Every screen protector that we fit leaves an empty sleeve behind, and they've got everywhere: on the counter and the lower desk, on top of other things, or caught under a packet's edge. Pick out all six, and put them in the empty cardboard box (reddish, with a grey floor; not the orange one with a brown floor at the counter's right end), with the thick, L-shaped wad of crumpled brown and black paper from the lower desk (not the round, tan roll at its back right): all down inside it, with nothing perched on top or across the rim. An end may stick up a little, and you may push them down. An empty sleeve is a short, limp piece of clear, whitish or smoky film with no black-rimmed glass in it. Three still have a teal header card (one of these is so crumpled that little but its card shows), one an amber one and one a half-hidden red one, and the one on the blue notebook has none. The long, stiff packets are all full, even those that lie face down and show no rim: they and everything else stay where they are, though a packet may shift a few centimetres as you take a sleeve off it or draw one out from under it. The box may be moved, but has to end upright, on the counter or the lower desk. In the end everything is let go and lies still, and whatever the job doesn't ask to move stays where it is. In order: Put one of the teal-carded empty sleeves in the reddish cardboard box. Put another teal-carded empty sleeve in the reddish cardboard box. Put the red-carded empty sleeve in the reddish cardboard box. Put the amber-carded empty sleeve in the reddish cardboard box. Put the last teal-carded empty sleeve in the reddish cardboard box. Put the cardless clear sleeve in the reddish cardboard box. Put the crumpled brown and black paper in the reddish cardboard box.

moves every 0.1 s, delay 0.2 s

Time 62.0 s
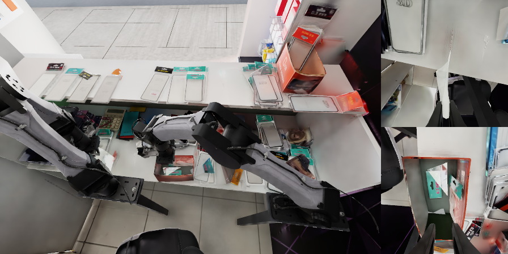C558 R471671317503600499503500600024 L389667322503600494599498515009

hold
hold
hold
hold
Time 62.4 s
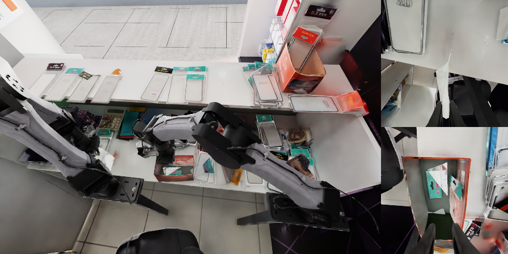C558 R471671317503600499503500600024 L389667322503600494599498515009

hold
hold
hold
R512501501499506499522 L513496497498506500491
